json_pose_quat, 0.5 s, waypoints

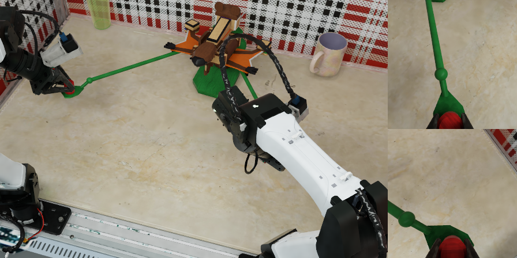R 205 -254 195, 53 -40 -75, -51 -86 10, 24. L 255 280 202, 40 -49 -77, -77 -64 1, 24. Camera -397 -216 952, 62 17 -77, 27 -96 0
{"right": {"position": [0.205, -0.254, 0.195], "rotation": [0.137, 0.906, -0.230, 0.327], "gripper": 0.024}, "left": {"position": [0.255, 0.280, 0.202], "rotation": [0.147, 0.853, -0.398, 0.303], "gripper": 0.024}}

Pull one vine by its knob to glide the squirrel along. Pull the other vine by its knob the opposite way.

{"right": {"position": [0.222, -0.280, 0.190], "rotation": [0.166, 0.885, -0.288, 0.325], "gripper": 0.020}, "left": {"position": [0.279, 0.310, 0.192], "rotation": [0.122, 0.875, -0.356, 0.304], "gripper": 0.020}}
